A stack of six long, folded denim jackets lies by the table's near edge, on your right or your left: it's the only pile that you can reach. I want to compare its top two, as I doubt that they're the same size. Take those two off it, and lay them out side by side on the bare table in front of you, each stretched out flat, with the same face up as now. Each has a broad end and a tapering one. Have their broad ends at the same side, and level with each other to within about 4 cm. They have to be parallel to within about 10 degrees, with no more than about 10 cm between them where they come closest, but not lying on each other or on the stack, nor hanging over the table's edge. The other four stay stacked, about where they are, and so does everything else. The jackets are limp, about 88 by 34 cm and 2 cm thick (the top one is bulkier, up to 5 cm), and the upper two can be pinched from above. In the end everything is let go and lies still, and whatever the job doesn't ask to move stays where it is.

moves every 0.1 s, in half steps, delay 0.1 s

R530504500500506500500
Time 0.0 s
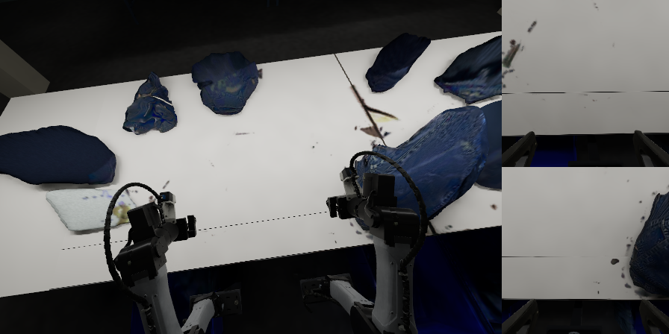C563 R570668301494589546599499514094 L433666284495588547599500511093

R560508499498512500500
R580512498498516500500
R580516498498512502492
R576518500498508502492
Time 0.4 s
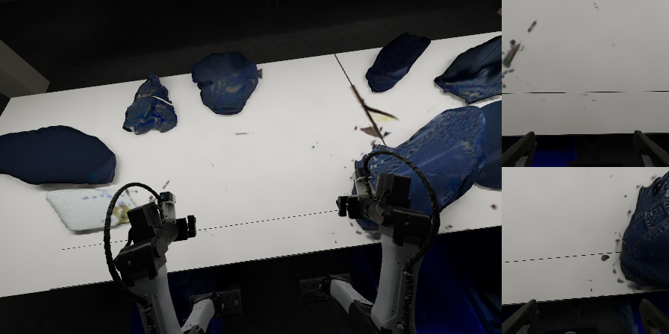C563 R581668300500589546600499503092 L433666284495588547599500511093

R576518502498506504495
R576518504500506504495
R578516506500508502495
R576510508502506502500
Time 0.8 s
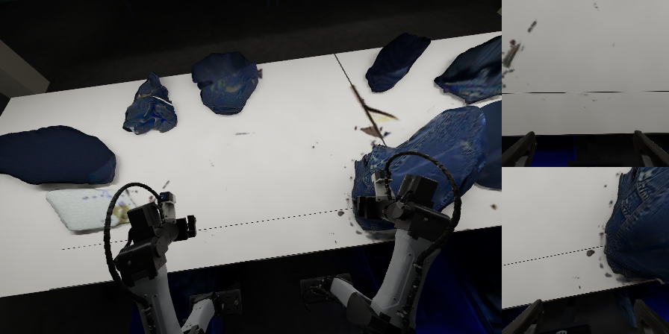C563 R595672298503590543600500493082 L433666284495588547599500511093

R576508508502508500500
R580504510504508500500
R580502508506508500500
R582502508506508500492
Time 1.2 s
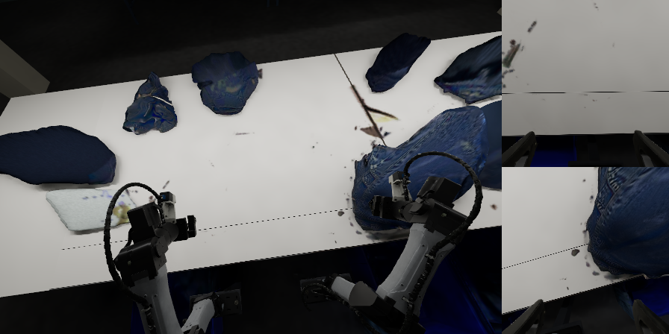C563 R609675298506591541599500484081 L433666284495588547599500511093

R584502508504510500492
R582504510504510500500
R584504510504510500500
R582506508504510500500
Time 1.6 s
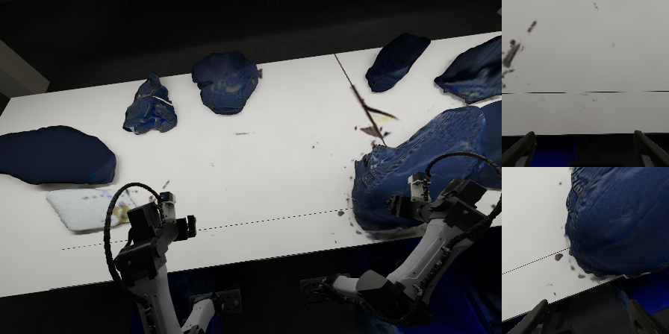C563 R623676297510591539597500475074 L433666284495588547599500511093

R578504506504510500500
R554502507504506500500
R544502508504504500491
R538500508504504500492
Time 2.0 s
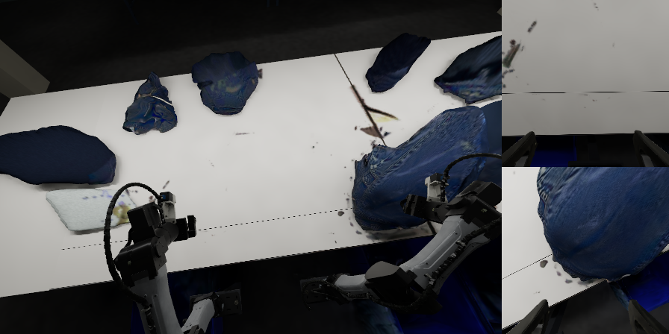C563 R635678297513592538595500468071 L433666284495588547599500511093

R540500508
R536502506502504500500
R530502506
R522500505502502502500
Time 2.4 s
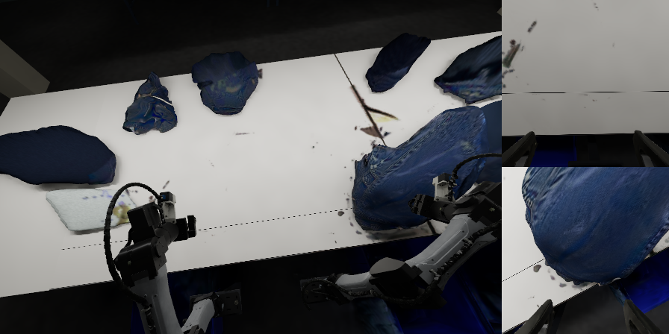C563 R641679297515591538594500465065 L433666284495588547599500511093

R520500503
R518502501
R516504501500502504500
R514504501
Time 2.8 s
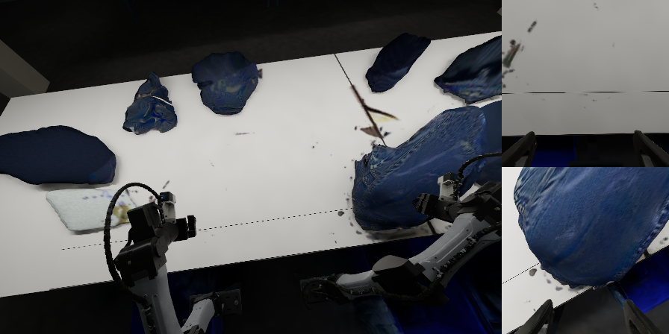C563 R645678298516591538593499463065 L433666284495588547599500511093

R506504500
R502504498
R498504498
R498504500
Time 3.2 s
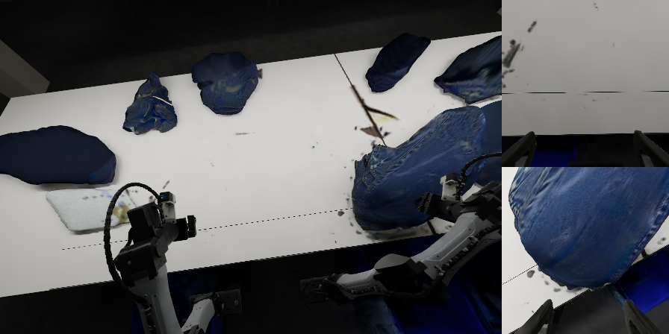C563 R646679298517591538593499462065 L433666284495588547599500511093

R496502500
R498502500
R498502500
R496502500
R496502502
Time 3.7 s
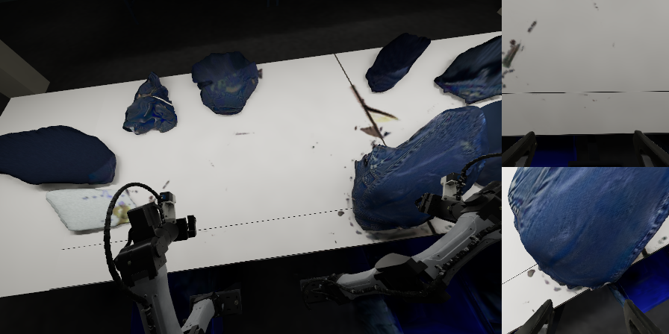C563 R646679297516591538593500462065 L433666284495588547599500511093

hold
hold
hold
hold
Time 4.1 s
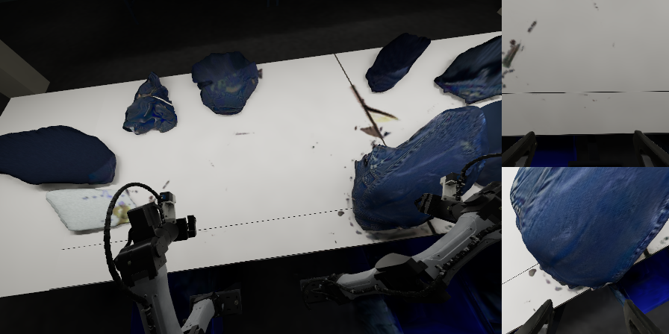C563 R646679298515591538593501463065 L433666284495588547599500511093

R503522520492504500500
R504546538484506501500
R508556546480508501500
R509562551478510501495
R514552543480512497495
R516540533482514495500
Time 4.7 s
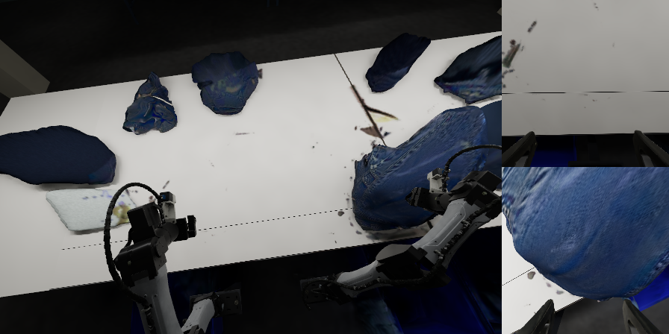C563 R646689305511595529593501463062 L433666284495588547599500511093

R513526523486512493500
R511524513490510495500
R508522504492508496500
R508524504494508496500
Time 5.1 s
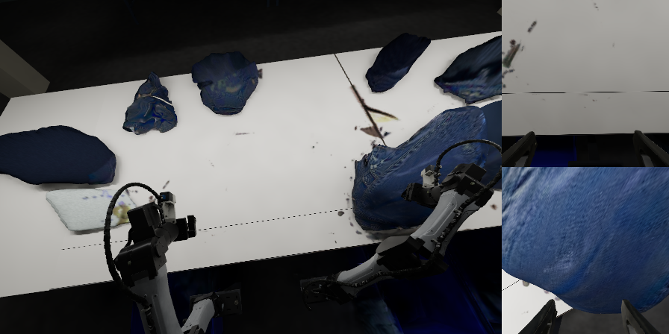C563 R647694308512597523592498460061 L433666284495588547599500511093

R506524506494506496500
R504526506496504496500
R506524506496504496500
R506524506498504496500
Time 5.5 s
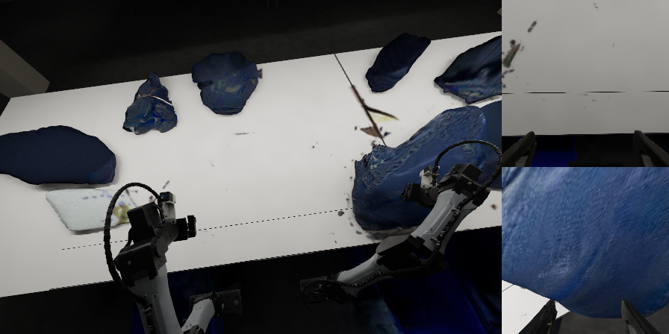C563 R647697308512597521591497459061 L433666284495588547599500511093

R506520506498504494500
R506518506498504494500
R504510504498504494500
R504500506500504494500
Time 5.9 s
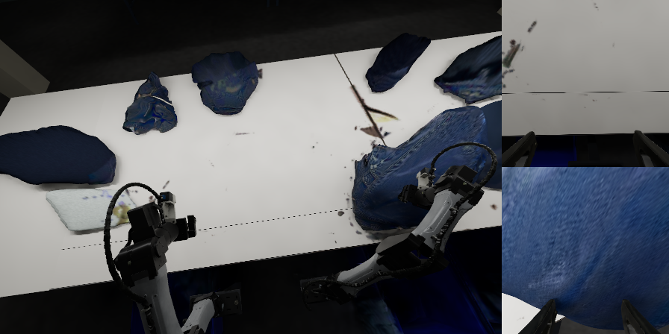C563 R648701309512597520591498459061 L433666284495588547599500511093

R502498504500504494500
hold
hold
hold
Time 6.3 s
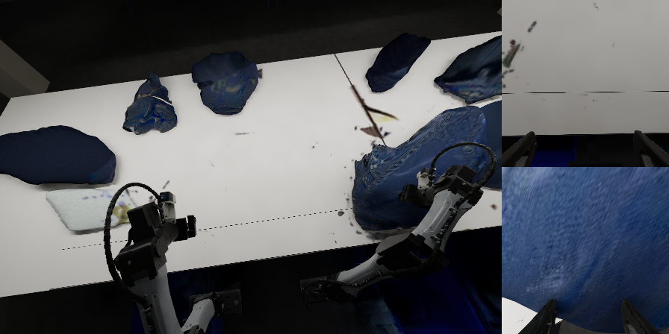C563 R648701309512597521591497459061 L433666284495588547599500511093

R500496502
R500496502
R500496502
R500496502
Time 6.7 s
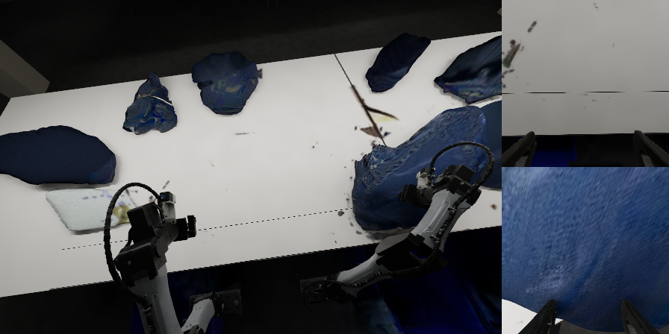C563 R648701309514597520590495458061 L433666284495588547599500511093

R500496502
hold
R500496502
R500502502
R500510502
R500510502
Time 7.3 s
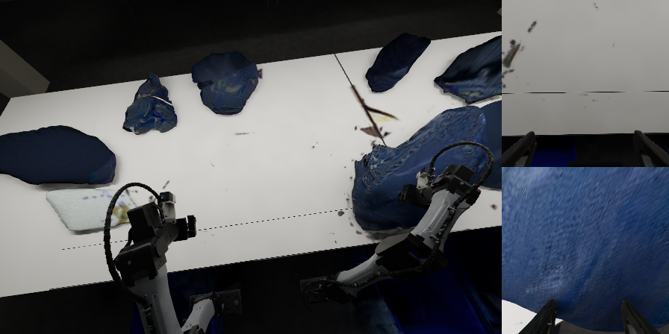C563 R648701309515597520590495457061 L433666284495588547599500511093

R500508502
R500508502
R500508502
R500508502
R500508502
R500508502
R500508502
R500508502
R500508502
R500508502
R500508502
R500508502
R500506502
R500512502500498502460
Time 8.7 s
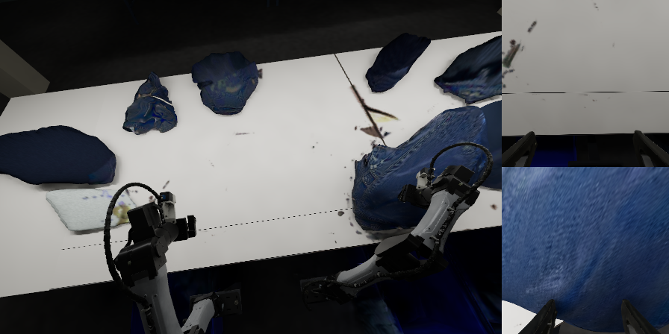C563 R648701309516597521590494457061 L433666284495588547599500511093

R500516502500500502460
R504516496498500500460
R513512491496502498478
R519508489496504496491
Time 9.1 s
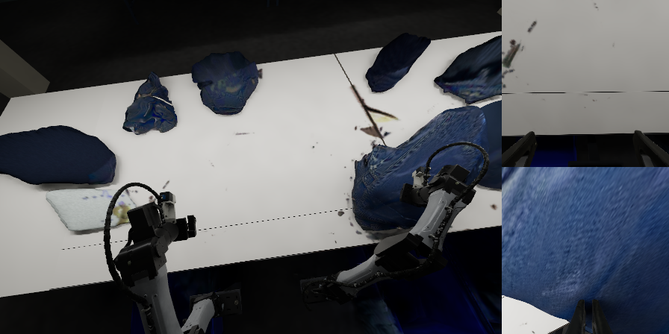C563 R645703311511597523591499459005 L433666284495588547599500511093

R521506487496504494500
R521506487496504494500
R521506487496504494500
R521504487496504494500
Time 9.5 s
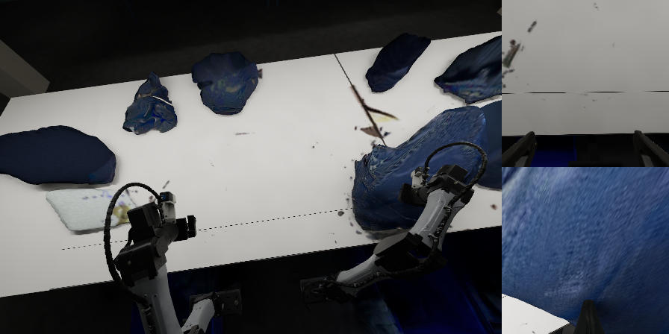C563 R645703311511597522592499460000 L433666284495588547599500511093

R521502489496504494500
R521502489496504494500
R519502489496504494500
R519502489496504494500
R517502491496502496500
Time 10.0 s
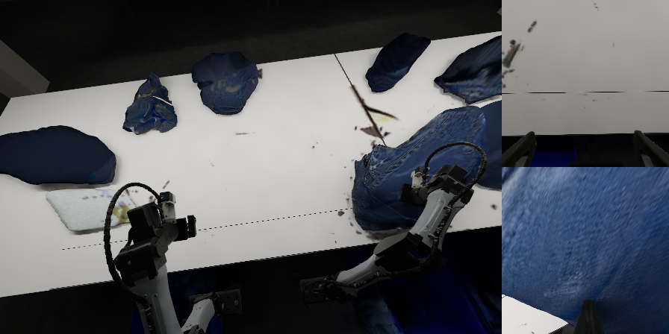C563 R646703311512597522591498459000 L433666284495588547599500511093

R510500493
R498500496
R492500500
R490500499
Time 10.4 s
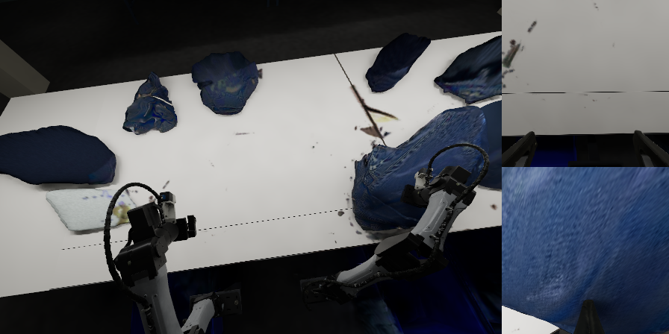C563 R648703310516596521590495457000 L433666284495588547599500511093

R490500499
R492500500
R492500500
R492500500
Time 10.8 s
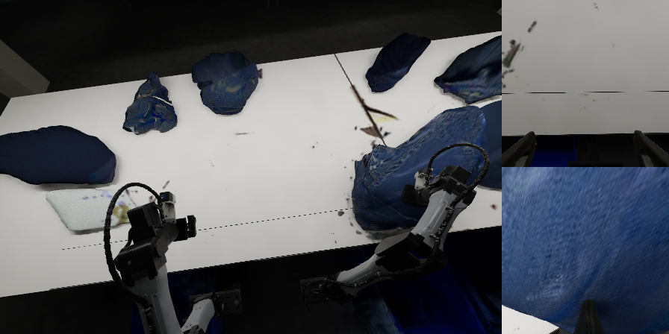C563 R649703310515597521590495458000 L433666284495588547599500511093

R492500500
R492500500
R492500500
R492478500500500502530
R492456500500500502530
R502448506510490507540
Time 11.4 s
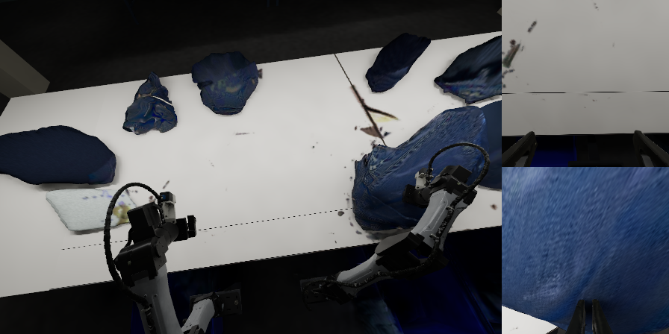C563 R649703309516597519590494458019 L433666284495588547599500511093

R511446515521482511536
R519464517529474514526
R519482521533470516508
R501492522527474515500
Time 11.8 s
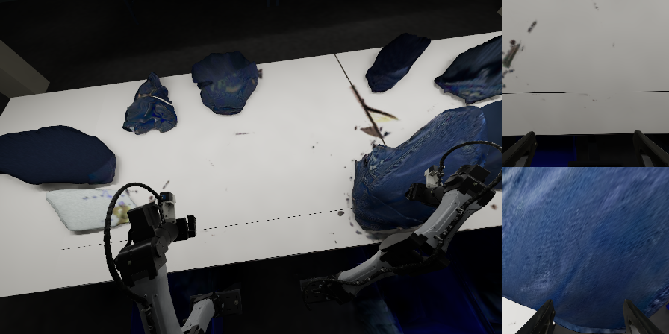C563 R655698310512596525593498463064 L433666284495588547599500511093

R489494527521480511500
R481492525518486505500
R481486525518490503500
R483490523516492501500
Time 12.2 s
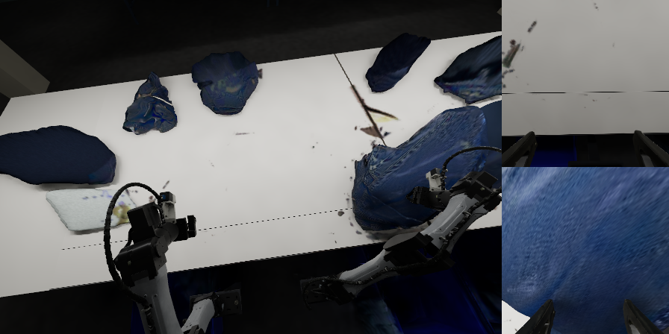C563 R656702310505595530595505469064 L433666284495588547599500511093

R485482523516494499500
R485486523516494499500
R485492523516494501500
R485496523516494501500
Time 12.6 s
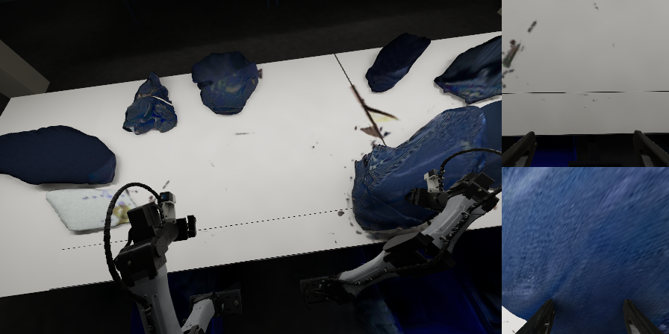C563 R656703310505595530595504469064 L433666284495588547599500511093

R485498523514494503500
R485496523514494503500
R485496523514496505500
R485496523514496505500
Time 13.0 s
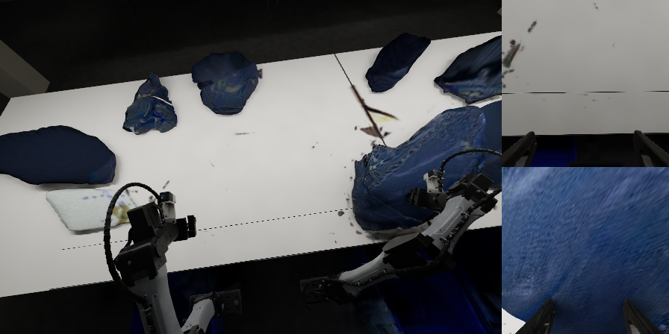C563 R656703310507595531595503470064 L433666284495588547599500511093

R485496523512496505500
R485496523512496505500
R485494523512496505500
R485496523512496505500
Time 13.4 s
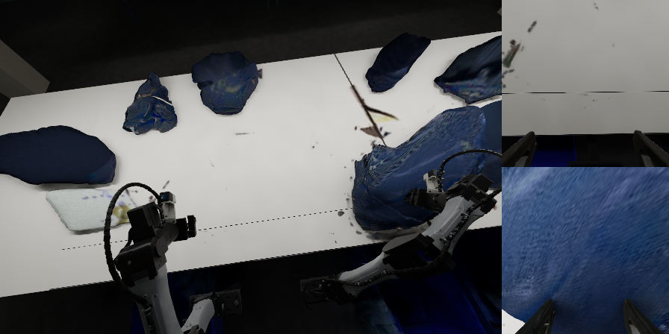C563 R656704310507595532595503470064 L432666284495588547599500511093

R485496523512496507500
R487496523510496507500
R485496523510496507500
R485496523510496507500
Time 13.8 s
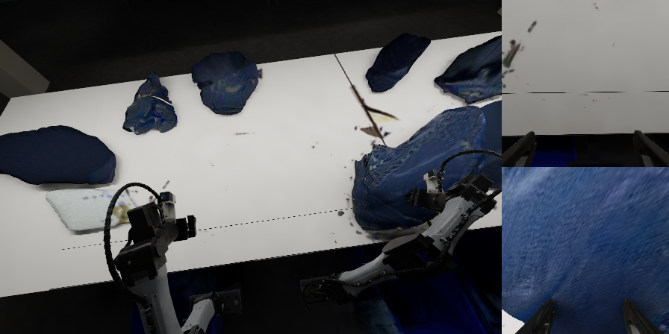C563 R656703310507594532595503470064 L432666284495588547599500511093

R485496523510496507500
R485496521510496507500
R489498519510496507460
R491502516510496507460
R485504511508494508460
R482506501502496508474
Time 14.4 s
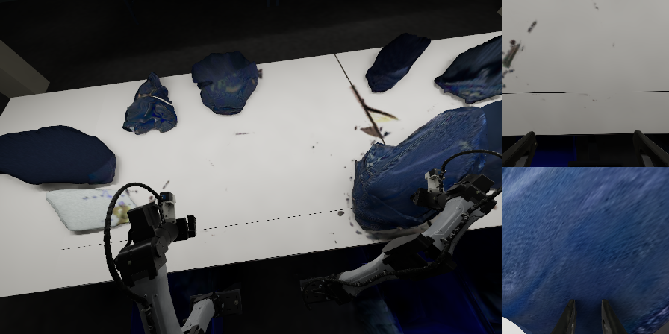C563 R657703312508593536595503470020 L432666284495588547599500511093

R480502499500496508486
R482502495498502508488
R482500495498504508488
R482500495498504508488
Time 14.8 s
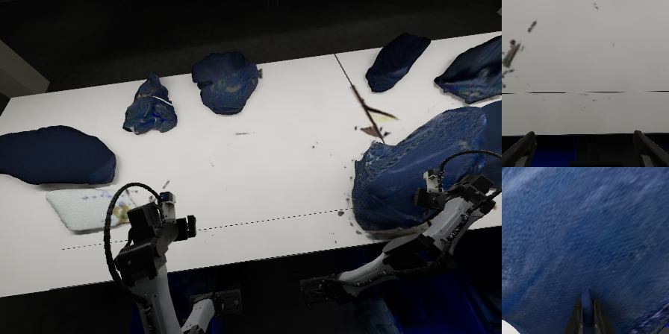C563 R657704312507592537597503474012 L432666284495588547599500511093

R482500495498504508490
R484498495498504508490
R486498495500504506490
R488498495498504506490
R490498495498504506490
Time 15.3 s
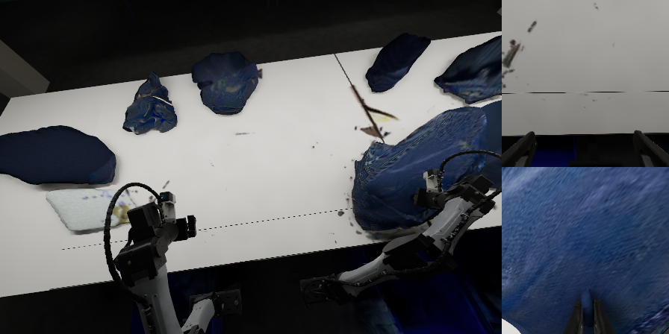C563 R657704313506592538596504474012 L432666284495588547599500511093

R490498493498504506490
R492498494
R496498492
R499498490
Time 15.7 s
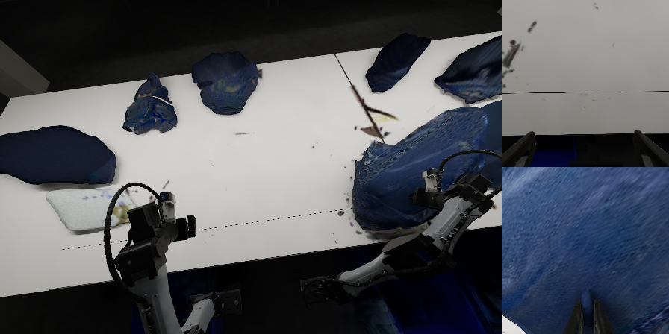C563 R655704313504592539596507473012 L432666284495588547599500511093

R501498490
R503498490
R503498490
R505498490
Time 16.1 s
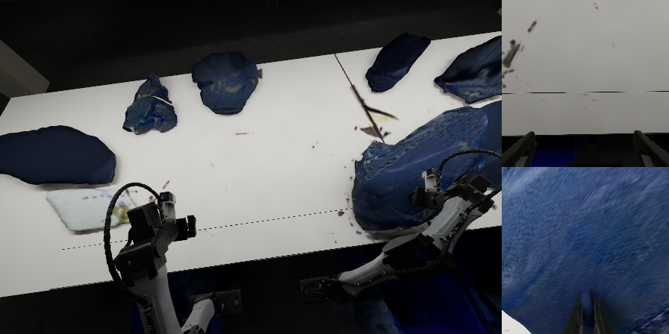C563 R655704313503592538596508473012 L432666284495588547599500511093

R506498492
R506500494
R504500496
R504502496
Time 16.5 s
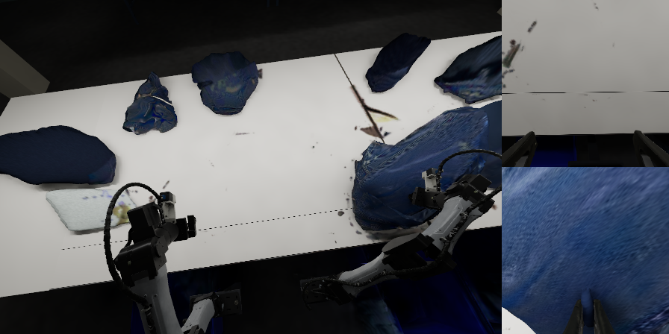C563 R654704313503592538596508473012 L432666284495588547599500511093

R504502496
R504502496
R504502496
R504502496
R504502496
R504502496
R504502498
R504500498
R504500498
R504500498
R490480495498500494490 L496504504498502502500
R474458495497500490490 L494510506498506504500
R450446491497502488490 L489514509496508506500
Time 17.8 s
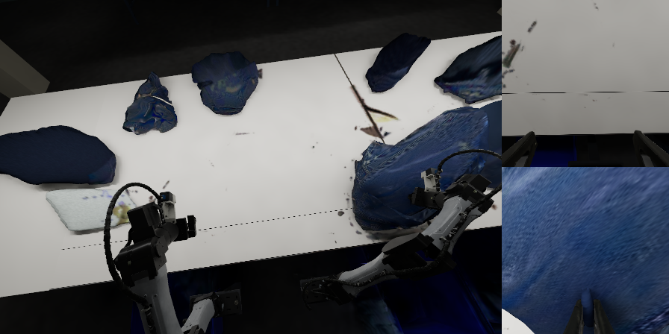C563 R654704313504593537596507474012 L432666284495588547599500511093

R426436490499504490490 L487518511496510506500
R408448489500504494490 L485522513494510506495
R402462495502506498490 L485522511494508506495
R416464506508506496490 L485518509496508506500
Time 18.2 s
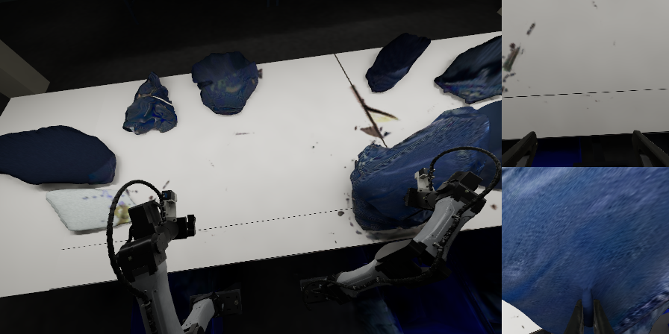C563 R643698309508594532596501472011 L432667285495589545600502507090

R421468512512506495490 L488516507496506506500
R421470518514506495490 L486516507496506506500
R415470522516506495490 L486518507494506506500
R435470525516504497491 L488516505494504504500
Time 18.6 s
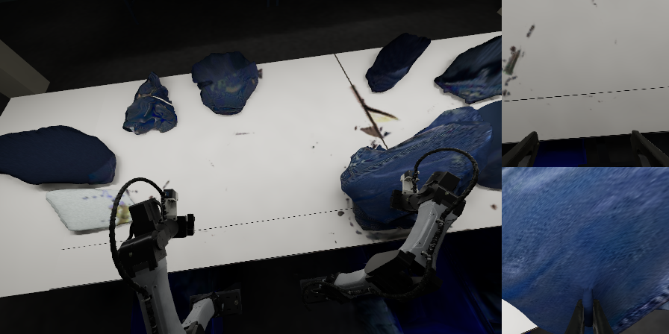C563 R630698306510595528595499469010 L431669286495589545600504503089

R433472526518502497491 L488516505494504504500
R428476528518502497491 L488516505496504504500
R412476529518502497491 L486516505496506506500
R426474528518500501491 L488516503496504504500
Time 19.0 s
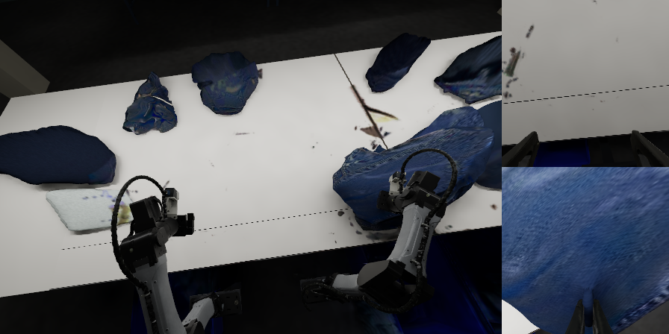C563 R619698305513595527594497466010 L430670287495590544600506501089

R426478532520502501491 L488516505496504504495
R422482534520502501491 L488518505494504504495
R406486537520502501491 L486518507494506506500
R422482536520500503491 L488516505494504504500
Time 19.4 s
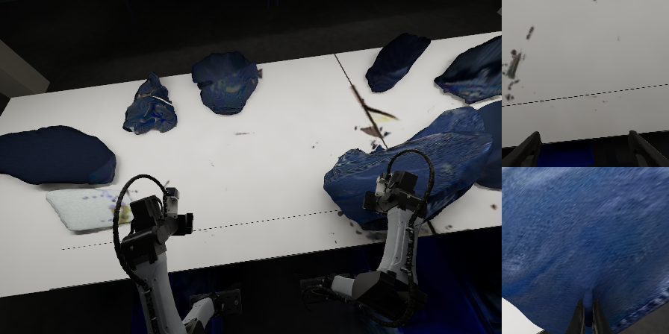C563 R608698304516595526593495463009 L429671288494590543600507498084

R422484538520500505491 L488516503496504504500
R416488540520500505492 L486516503496504504500
R400492541522500505492 L486518505496504506500
R414490538520498507492 L488516503496504504500
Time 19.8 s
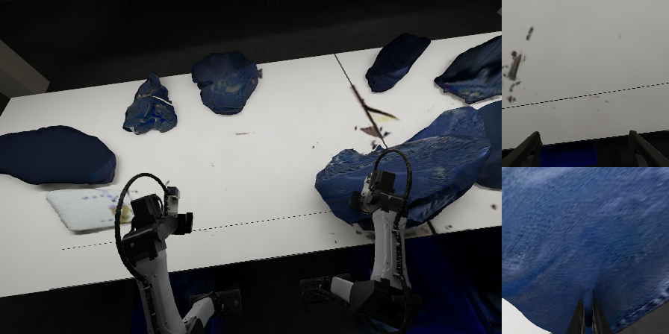C563 R597699305519595526591493460009 L428672289494591542600509496084

R412492537520498509492 L488516505494504504500
R406494539520498509491 L488516505494506504500
R390498540519498511491 L486518507494506504500
R406494537519496513491 L488514505496504504500
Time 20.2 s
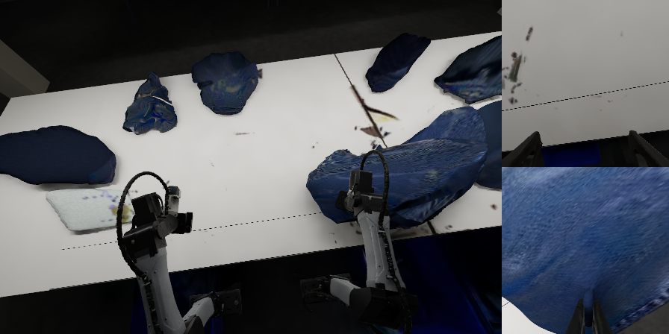C563 R587701306522594526590491457009 L427674290494591541599510493084

R404494539519496513491 L488512503496504504494
R398496539519496513491 L488514503496504504494
R382500540517496513491 L488518505494506506500
R400498539517496515491 L488516503494504504500
